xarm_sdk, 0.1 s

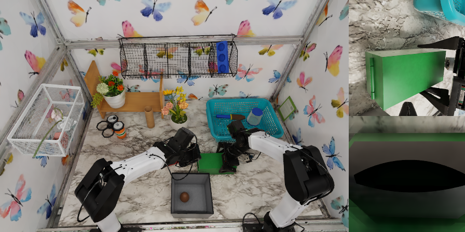R 292 -152 50, 3 41 -91, -100 3 -2, 92. L 280 -46 123, 27 -64 -72, 2 -75 66, 0. Camera -132 63 886, 65 -1 -76, -2 -100 -1
right.set_servo_cartesian([292.3, -152.2, 49.8, -178.7, 24.2, -91.0])
right.set_gripper_position(850)
left.set_servo_cartesian([279.8, -45.7, 122.9, 137.5, -10.6, 11.4])
left.set_gripper_position(0)

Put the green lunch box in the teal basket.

right.set_servo_cartesian([286.3, -140.4, 33.6, -181.4, 24.8, -90.1])
